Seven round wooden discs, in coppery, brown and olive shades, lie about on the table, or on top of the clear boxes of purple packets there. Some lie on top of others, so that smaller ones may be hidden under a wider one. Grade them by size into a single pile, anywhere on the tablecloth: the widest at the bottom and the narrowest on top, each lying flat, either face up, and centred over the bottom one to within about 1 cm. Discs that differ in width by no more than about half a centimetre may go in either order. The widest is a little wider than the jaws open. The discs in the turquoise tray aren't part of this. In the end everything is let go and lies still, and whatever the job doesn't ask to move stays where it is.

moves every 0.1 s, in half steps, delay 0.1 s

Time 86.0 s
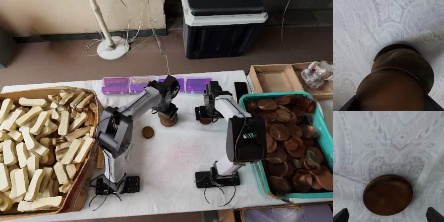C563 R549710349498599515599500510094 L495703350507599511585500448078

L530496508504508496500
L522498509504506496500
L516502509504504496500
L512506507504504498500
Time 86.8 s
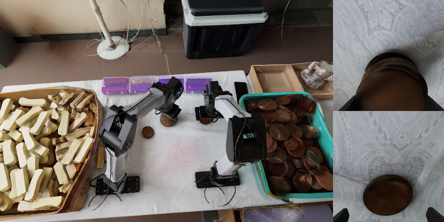C563 R549710349498599515599500510094 L498705351508599513585500447078

L504502496
L504504496
L504504494
L504504494
L502504494
L502502494
L502502494
L502502496
L502502496
L502502496
L502502494
L502502496
L502502496
L504500496
L504500496
L504500496
L502500496
L502500496
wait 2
L502504498
L502506498
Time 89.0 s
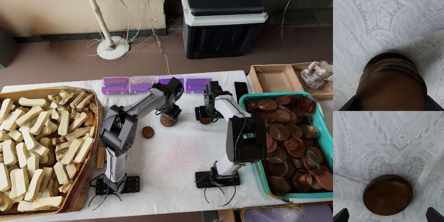C563 R549710349498599515599500510094 L499705351508599513584500446078

L500506500500500500517
L500504500500500500517
L500502500500500500512
hold
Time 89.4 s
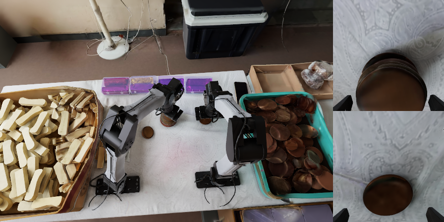C563 R549710349498599515599500510094 L499706351508599513584500446094

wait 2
L498472498
L498442498
L498428498
L474420497504494498500
L447424489502488498500
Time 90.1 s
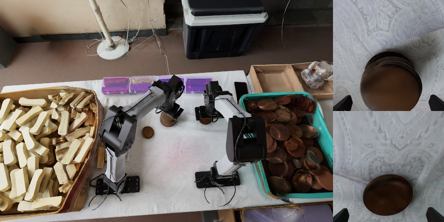C563 R549710349498599515599500510094 L499700352509599513584500446094

L439430485502486498500
L423436486504480498500
L413448485504476498500
L407454483504474498500
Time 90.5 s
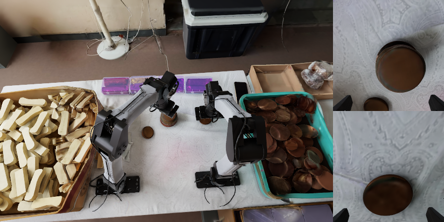C563 R549710349498599515599500510094 L492693350508599515587500450094

L407452487504470498500
L408450489506470498500
L411452487506470498500
L407456485506470498500
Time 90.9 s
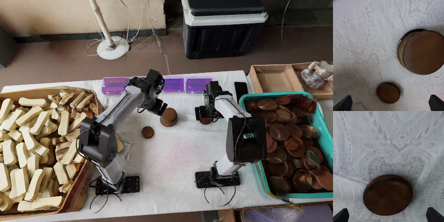C563 R549710349498599515599500510094 L478689348507598517592500462094

L405456483506470498500
L407456483506470498500
R500510500 L407458483506470500500
R500518500 L415462483504472500500
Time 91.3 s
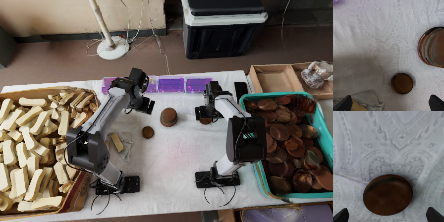C563 R549710349498599515599500510094 L464684347505598520597500476094

R500524498 L423468482504476500500
R502528494 L435472482504480500500
R503528490 L457478484502488500500
R500530492 L465484486502490500500
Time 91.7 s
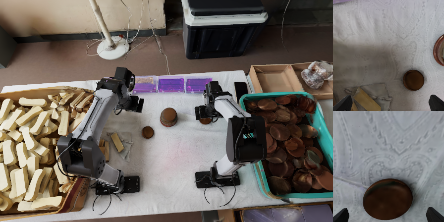C563 R549710351498598518599500510094 L452681346503597522599500489094

R500532492494500500500 L469490486502492500500
R501536490492500500500 L467492488504492500500
R501536488492500500500 L468490490506492500500
R501534488492500500500 L472486495508494498500
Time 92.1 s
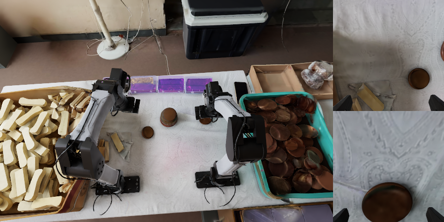C563 R549711352498598519599500510094 L449682344502598520600500492094

R501534488492500500500 L474486499508494498500
R501534490490500499500 L476486501508494498500
R501534488490500499500 L476486501508494500500
R501532488490500499500 L482486499508496500500
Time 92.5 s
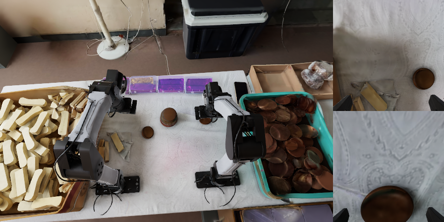C563 R549713352498598519599500510094 L446683344501598521600500495094

R501526488492500500500 L486484501508496500500
R501524488492500500500 L490482501508498498500
R501524486492500500500 L492480502508498498500
R501524486492500500500 L492480502508498498500
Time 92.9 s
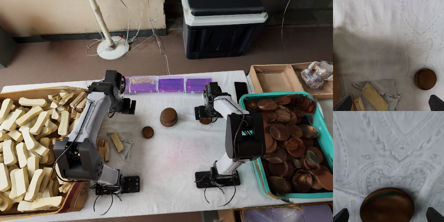C563 R549713352498598519599500510094 L445683344501598521600500495094

R501524486492500500500 L492482502508498498500
R501524486492500500500 L494482502508498498500
R501524486492500500500 L494480500508498498500
R501522486492500500500 L494480500508498498500
R501514490 L494482500508498498500
